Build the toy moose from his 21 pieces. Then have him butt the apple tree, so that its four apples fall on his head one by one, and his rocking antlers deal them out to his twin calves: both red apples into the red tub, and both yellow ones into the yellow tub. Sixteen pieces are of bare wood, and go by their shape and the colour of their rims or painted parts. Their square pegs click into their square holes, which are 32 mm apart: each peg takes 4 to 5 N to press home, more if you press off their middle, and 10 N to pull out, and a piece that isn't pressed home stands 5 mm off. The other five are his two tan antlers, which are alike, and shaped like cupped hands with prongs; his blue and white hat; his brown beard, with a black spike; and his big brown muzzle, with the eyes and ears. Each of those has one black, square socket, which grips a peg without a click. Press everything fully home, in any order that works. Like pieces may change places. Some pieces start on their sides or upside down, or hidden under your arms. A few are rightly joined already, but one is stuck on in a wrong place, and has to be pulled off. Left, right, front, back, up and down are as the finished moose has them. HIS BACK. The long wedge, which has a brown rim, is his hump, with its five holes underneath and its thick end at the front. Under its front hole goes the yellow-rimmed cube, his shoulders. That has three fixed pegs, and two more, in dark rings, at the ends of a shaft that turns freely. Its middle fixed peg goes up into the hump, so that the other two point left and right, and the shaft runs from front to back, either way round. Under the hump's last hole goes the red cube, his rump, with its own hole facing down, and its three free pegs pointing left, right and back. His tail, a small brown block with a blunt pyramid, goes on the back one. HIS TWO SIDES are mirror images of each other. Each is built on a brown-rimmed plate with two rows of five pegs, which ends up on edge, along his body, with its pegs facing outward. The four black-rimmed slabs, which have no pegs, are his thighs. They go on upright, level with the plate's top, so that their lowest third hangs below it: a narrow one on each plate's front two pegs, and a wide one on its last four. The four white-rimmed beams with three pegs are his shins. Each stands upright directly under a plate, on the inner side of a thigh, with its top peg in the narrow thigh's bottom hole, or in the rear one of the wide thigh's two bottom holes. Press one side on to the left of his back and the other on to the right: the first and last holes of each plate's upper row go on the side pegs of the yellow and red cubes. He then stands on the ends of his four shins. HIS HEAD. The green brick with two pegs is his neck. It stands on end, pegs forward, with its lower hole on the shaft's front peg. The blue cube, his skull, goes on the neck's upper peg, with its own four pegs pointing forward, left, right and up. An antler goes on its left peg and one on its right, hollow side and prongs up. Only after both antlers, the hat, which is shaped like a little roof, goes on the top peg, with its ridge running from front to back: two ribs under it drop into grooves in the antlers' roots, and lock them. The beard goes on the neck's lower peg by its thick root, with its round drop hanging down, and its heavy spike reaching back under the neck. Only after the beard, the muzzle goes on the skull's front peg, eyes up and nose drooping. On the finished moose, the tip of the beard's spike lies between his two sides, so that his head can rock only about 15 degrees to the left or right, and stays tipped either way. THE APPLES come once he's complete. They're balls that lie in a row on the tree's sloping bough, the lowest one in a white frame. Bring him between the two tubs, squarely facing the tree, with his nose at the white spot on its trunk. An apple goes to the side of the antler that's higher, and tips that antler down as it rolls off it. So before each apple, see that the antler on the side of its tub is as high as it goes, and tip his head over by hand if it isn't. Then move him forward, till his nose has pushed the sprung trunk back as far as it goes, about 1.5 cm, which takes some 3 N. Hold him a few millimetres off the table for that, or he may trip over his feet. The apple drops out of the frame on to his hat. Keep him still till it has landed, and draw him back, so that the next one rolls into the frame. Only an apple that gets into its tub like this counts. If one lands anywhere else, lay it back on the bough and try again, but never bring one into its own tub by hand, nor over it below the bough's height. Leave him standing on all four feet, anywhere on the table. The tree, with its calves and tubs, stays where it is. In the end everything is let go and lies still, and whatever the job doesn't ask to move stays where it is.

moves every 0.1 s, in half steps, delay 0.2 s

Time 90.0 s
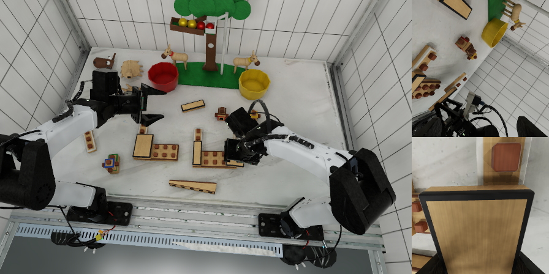C561 R526698337480596518598521496063 L467668373584543534515423562075

R479498516511496507490
R481490515511496507490
R481488515508498505490
R483488511508498505490
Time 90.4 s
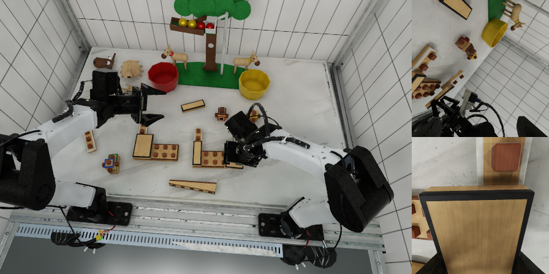C561 R525701337480596519598521496063 L467668373584543534515423562075

R485488511506498506490
R485488511506498506490
R485488511506498506490
R485488511506498506490
R485488511506498506490
R487488511506498504490
R489490509506498504490
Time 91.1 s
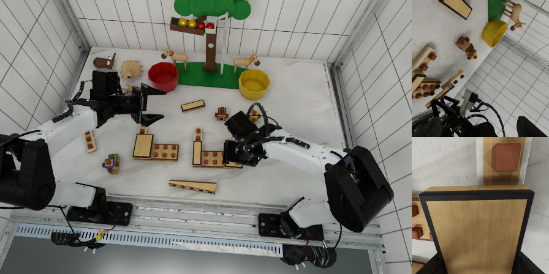C561 R525701338479596520597523497063 L467668373584543534515423562075

R490490507
R492490507
R494492506
R494492506
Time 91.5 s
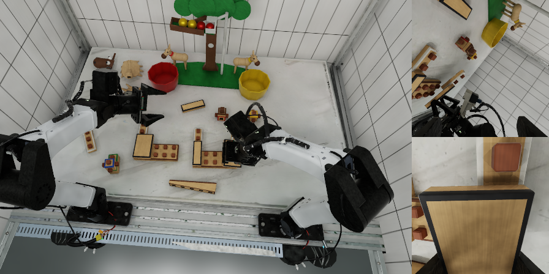C561 R524701338478595520597523498063 L467668373584543534515423562075

R496492506
R496492504
R496492504
R496492504
R496492504
R496492504
R496492506
R496492506
R498492506
R498492506
R498492506
R498492506
R498492506
R498494506
R498494506
R498494504
R498494504
R498494504
R498496504
R498496504
R498496504
R498496504
R498496504
R498496504
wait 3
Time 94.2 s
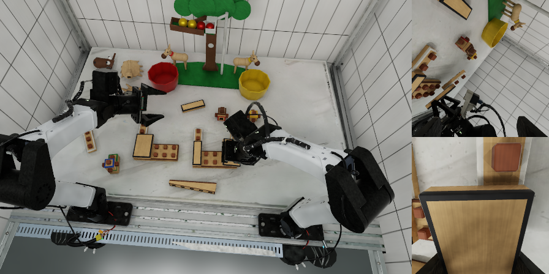C561 R523700339477595522597524498063 L467668373584543534515423562075

hold
R498506500
R496510502
R496514500
R500520500496500498490
R502524498494500496490
R504528496492500495490
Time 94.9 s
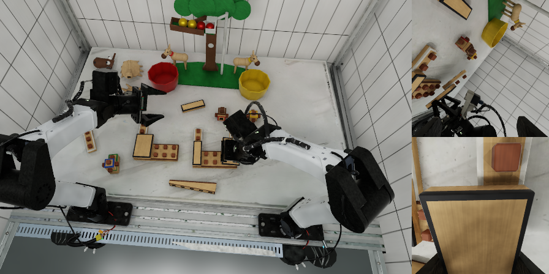C561 R522699340476594523597525499063 L467668373584543534515423562075

R504530496489500493490
R504528496489500493490
R504524496492500495490
R506522494492500495490
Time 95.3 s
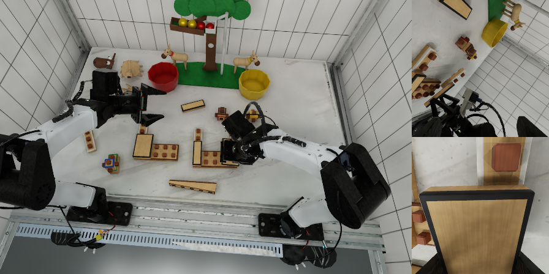C561 R522702340478595521597523499063 L467668373584543534515423562075

R501518492494500496490
R497518492494500496490
R492514495494500496490
R488514497494500496490
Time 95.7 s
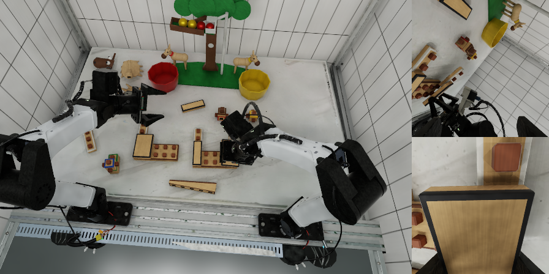C561 R522703339479596520598522499063 L467668373584543534515423562075

R486512497494502498490
R486512495492502499490
R492512497492502499490
R494514502494502498490
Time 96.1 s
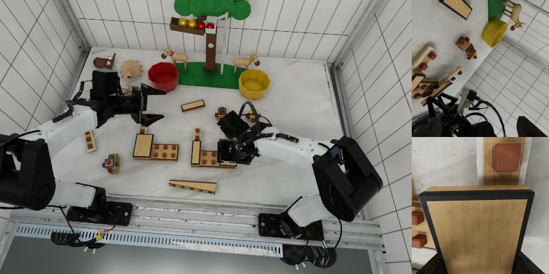C561 R520703340479596519598521500063 L467668373584543534515423562075

R496514504494502498490
R499514508494502498490
R499512510494504498490
R499512512494502498490
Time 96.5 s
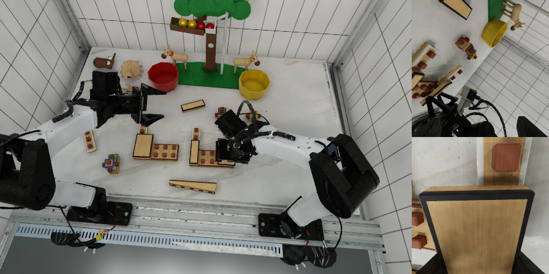C561 R519703341479596519598521500063 L467668373584543534515423562075

R500514506494502498490
R504520502492502497490
R510524495487502489490
R513526491481502483490
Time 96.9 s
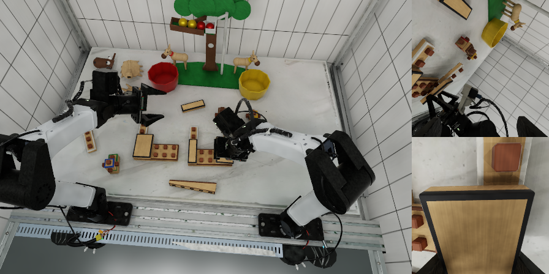C561 R518703342479596519598521499063 L467668373584543534515423562075

R517526489476502478490
R519526487474502474490
R521526484472504472490
R523524482472504470490
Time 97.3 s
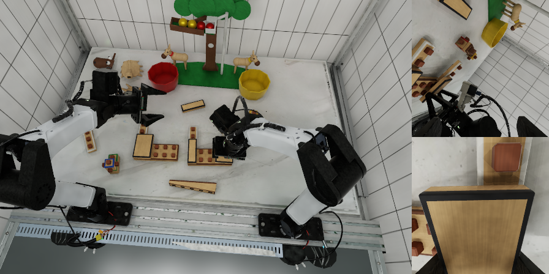C561 R517704343486598512599515498063 L467668373584543534515423562075

R521522482474502474490
R519522481474502476490
R520534476476502480490
R522550472481502483490
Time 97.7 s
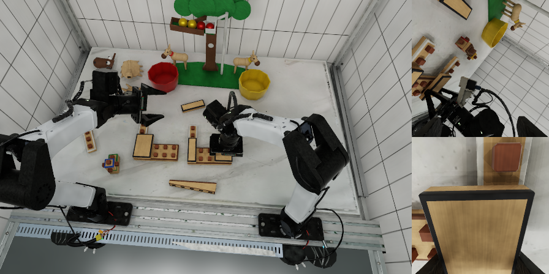C561 R517705344494600504600506497063 L467668373584543534515423562075

R529562462481502483490
R537574453477504482490
R537580455471504482490
R537586457466502480490
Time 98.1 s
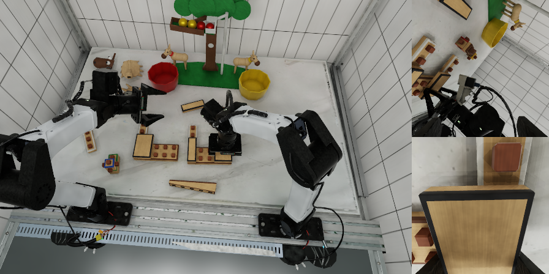C561 R517706345496600502600504497063 L467668373584543534515423562075

R535588451470502476490
R532588444476502474490
R545586433478504478490
R556586420480504479490
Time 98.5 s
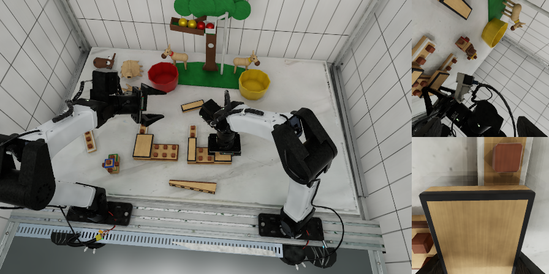C561 R517707345499600499600501498063 L467668373584543534515423562075

R557582428477504484490
R558580438469504488490
R552586440463504483490
R546588439462504477490
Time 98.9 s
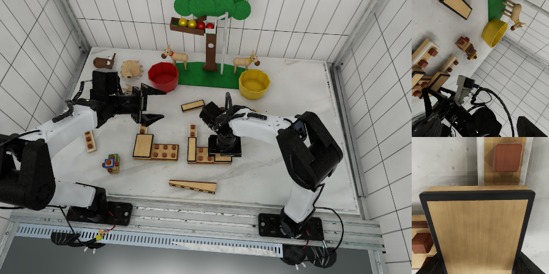C561 R517707344497600505600503498063 L467668373584543534515423562075

R534566449470502480490
R524540466481502487490
R516510477489504493490
R509482489494504496490
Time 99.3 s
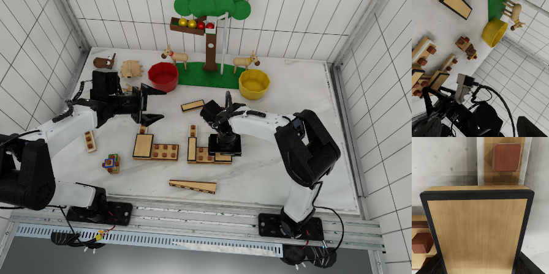C561 R517707345497600502600503498063 L467668373584543534515423562075

R509484489494504496490
R507486489496504498490
R511498487496504498490
R511508487496504498490
R511510485494502496490
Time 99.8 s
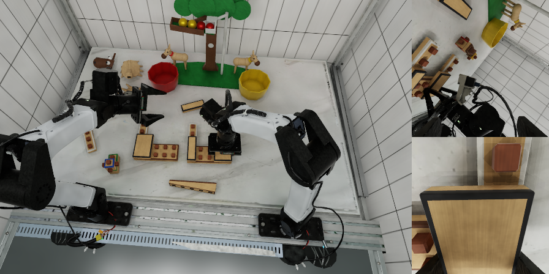C561 R517706345497600502600503497063 L467668373584543534515423562075

R511510485494502496490
R513510485494502496490
R513510485494502496490
R513510485494502496490
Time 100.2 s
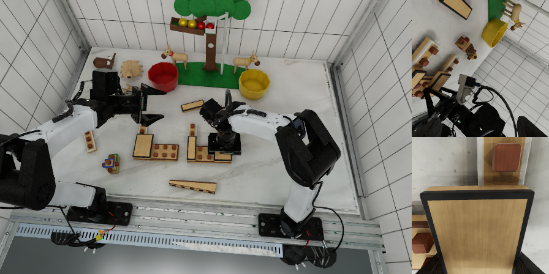C561 R517706345497600502600503497063 L467668373584543534515423562075

R513510485494504496490
R513510485494504496490
R513510485494502496490
R513510485494502496490
R513510485494502496490
R513510485494502496490
R511508485494502496490
R509508487496502496490
R507504491
R505504492
R506502494
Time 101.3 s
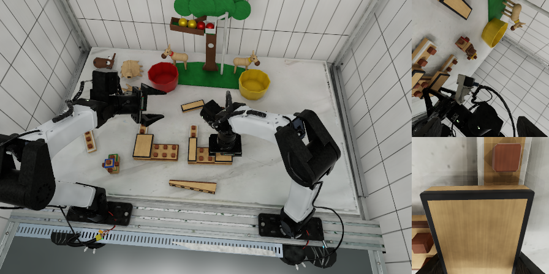C561 R517707344498600501600502497063 L467668373584543534515423562075

R504502494
R504502494
R506502494
R506502494
R504502494
R504500496
R504500496
R504500496
R504500496
R504500496
R504500496498502500514 L505504514511508509500
R504500496498502500507 L510506529522514520500
R504500496498502500506 L520512551537526537494
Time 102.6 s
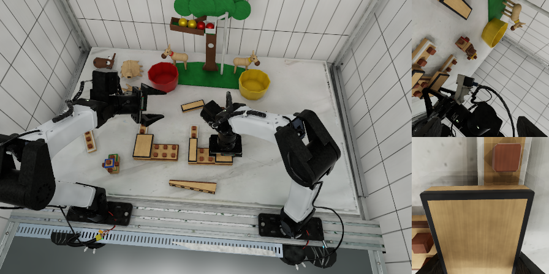C561 R517707344498600501600502497063 L467668373584543533515423562075

R504500496 L525514564552534550494
R504500496 L529526566559546560493
R504500496 L527538562561552566500
R502482496 L522550555559558570494
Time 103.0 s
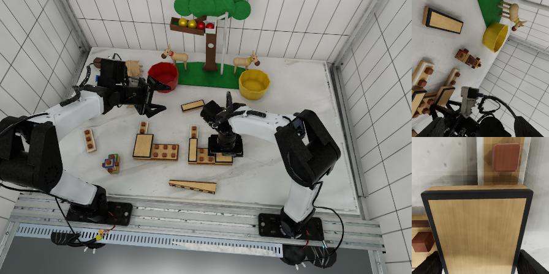C561 R517707344498600501600502496070 L471669384579552531538417542068

R500464496 L521556547557564572495
R498446498500498500500 L519558539555570570494
R496432502 L519560535551574570500
R496438500 L516564527547578569500
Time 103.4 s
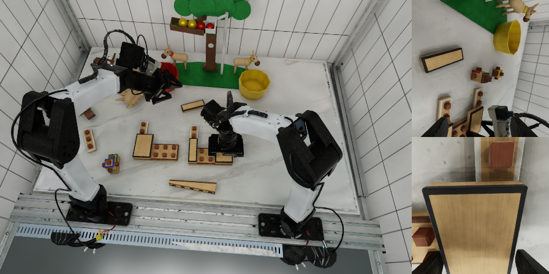C561 R517702344498600501600502496070 L477676395568569526572431497060

R500448496 L514566523545582567500
R503470492 L511568515541586565500
R503484492 L509568511537588563500
R502492494 L508568505533592562500
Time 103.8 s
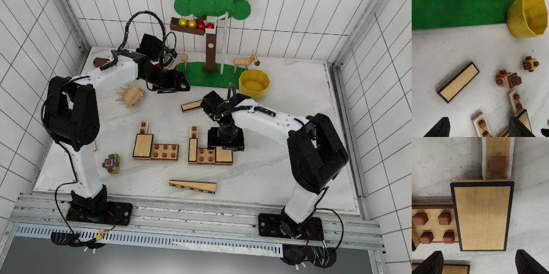C561 R517695345497600502600503496070 L482683400555581520580456459059

R498492496 L508568501528594560500
R496492500 L504564494522590557500
R494494500 L499560490518584553500
R494494502 L495548484511570543500
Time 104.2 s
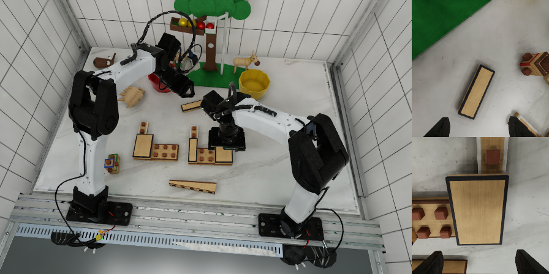C561 R518695344498600500600502496070 L486692403540591514561485422059

R494494502 L491538485507556536500
R494494502 L489526485502536524500
R494496502 L491518487499522516500
R494496502 L493514486497512510500
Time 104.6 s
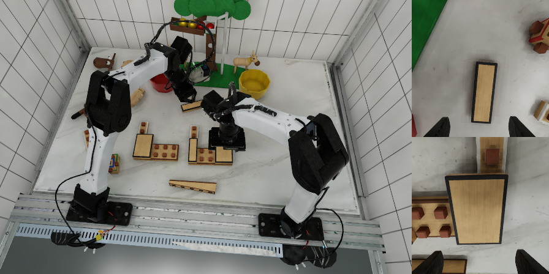C561 R518695344499600500600501496070 L485697402527596510536499407059

R494496502 L497512488497508508500
R494498500 L499512490496504506500
R494498500 L499512490496504506500
R496498500 L501512490494504504500
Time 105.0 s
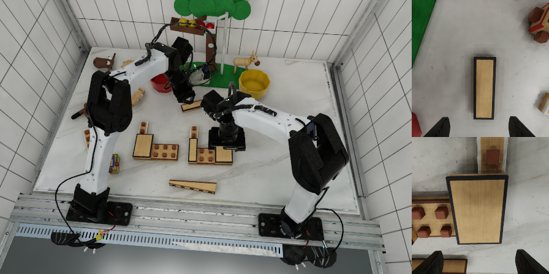C561 R518695344498600501600502496070 L485697402526596509534500406059

R496498500 L501512490494504504500
R496498502 L501512490494502504500
R496498502 L501512490494502504500
R496498502 L501512490494502504500
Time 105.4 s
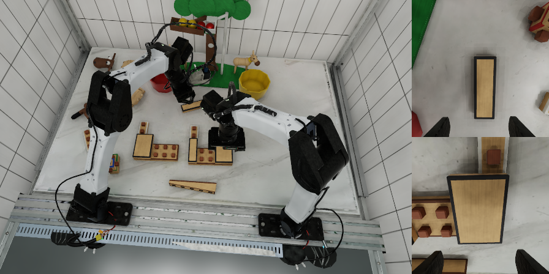C561 R517695344498600501600502496070 L485697402526596509533500406059

R496498502 L501512490494502504500
R496498500 L501512490496502504500
L501512490494502504500
L501512490494502504500
L501512490496502504500
L501512490496502504500
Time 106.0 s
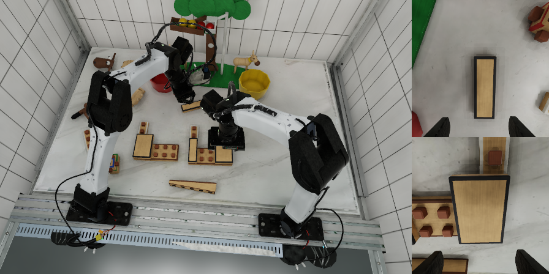C561 R517694344498600501600502497070 L485697402526596509533500406059

L501514490494502504500
L501514490494502504500
L501514490496502504500
L501512490496502504500
L501512490496502504500
L501512490496502504500
L501514490494502504500
L501514490494502504500
L505534490494502504500
L511554489494502504500
L515568491494502504500
L515576489492500505500
L509562489494500504500
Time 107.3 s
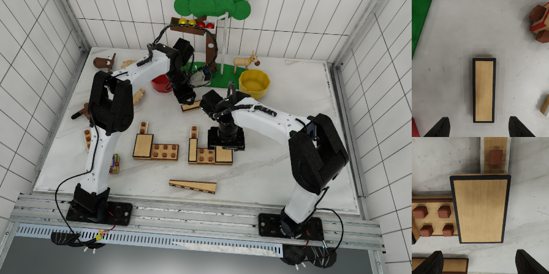C561 R517694344498600501600502497070 L486701401525596508532500405059

L506552494
L506542496
L506536496
L503540492496498504500
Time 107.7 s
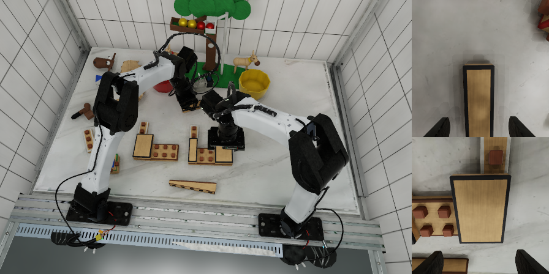C561 R517694344498600501600502497070 L487708401525597507532499405059

L503540490494498504500
L503540490494498504500
L501536490494498504500
L501528490494498504500
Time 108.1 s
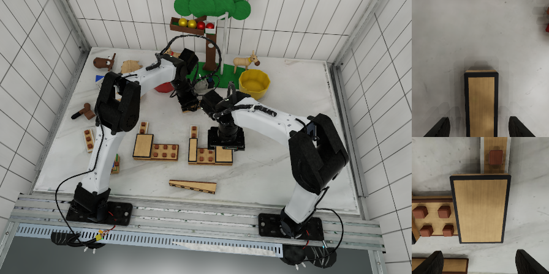C561 R517694344498600501600502497070 L488711402525597508531500405059

L499522490494498502500
L499520490494498502500
L499518490494498502500
L499512492496498502500
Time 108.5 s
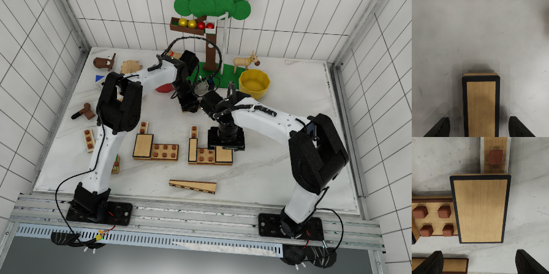C561 R517694344498600501600502497070 L489712402525597508531500405059

L500504496498500500500
L500504496
L500506496
L500506496
L500506494
L500506494
L500506494
L500506494
L498506494
L500506494
L500506494
L500506494
L500506494
L500506494
L500506494
L500506494
L498506494
L500506494
L500506494
L500506494
L500506494
L500506494
L500506494
L500504494
L500506494
L498506494
L500504494
L500504494
L500504494
L500504494
L500504494
L498504494498500502460
L500504494498500502460
L500504496498500502461
L500504496498500500471
L500504496498498500471
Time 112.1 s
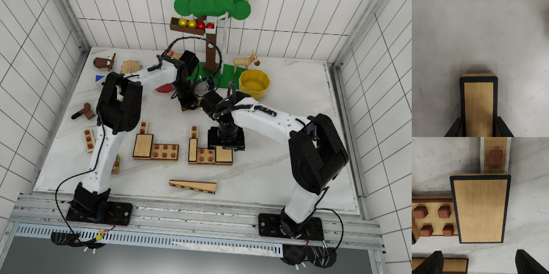C561 R517694344498600501600502497070 L489712402525597507531499405030

L500504498498498500471
L498504498
L500504498
hold
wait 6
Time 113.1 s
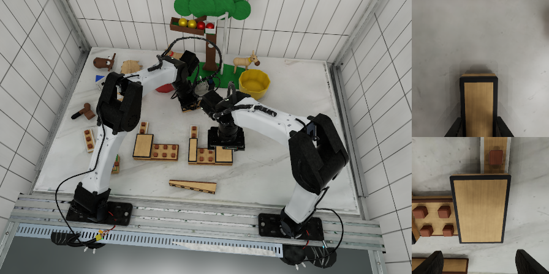C561 R517694344498600501600502497070 L489712401525597507532499405031

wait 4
L498478498
L498452498
L482428501498496502490
L469406510500490500490
L427406517500476498490
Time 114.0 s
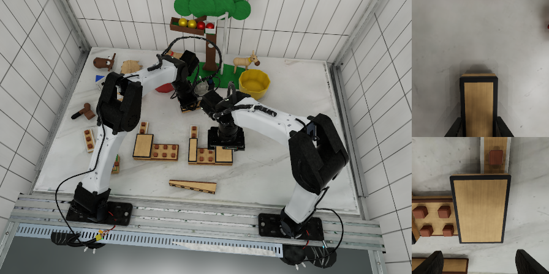C561 R517694344498600501600502497070 L488710400523597505532497405031

L387406520498464498490
L353400517500452496490
L340394512502446494490
L347396495502446494490
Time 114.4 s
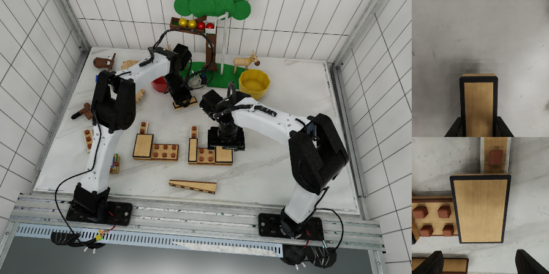C561 R517694344498600501600502497070 L474704402520598502546492412030

L359402486502446494490
L363412470499446492490
L363418458497444492490
L362424444497442492490
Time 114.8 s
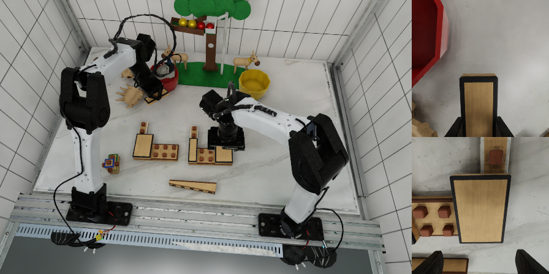C561 R517694344498600501600502497070 L448695400519598505571489430030

L365430438500440494490
L372442423500438494490
L377452415500436494490
L389468404500434494490
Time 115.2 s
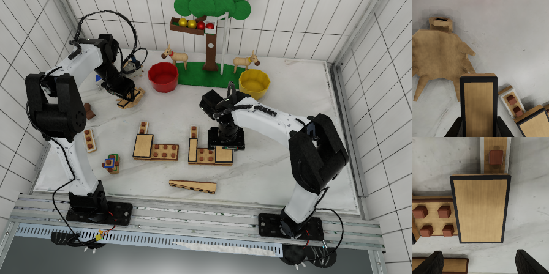C561 R517694344498600501600502497070 L422689389519598505591485461030

L394478397500432494490
L410490388502432494490
L418496390504430494490
L434502391506432496490
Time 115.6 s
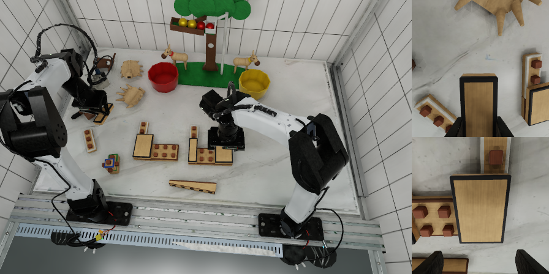C561 R517694344498600501600502497070 L406690372520598504598481494030

L446506396506432496490
L464512420506446498490
L476514444508458499490
L486518477510474501490
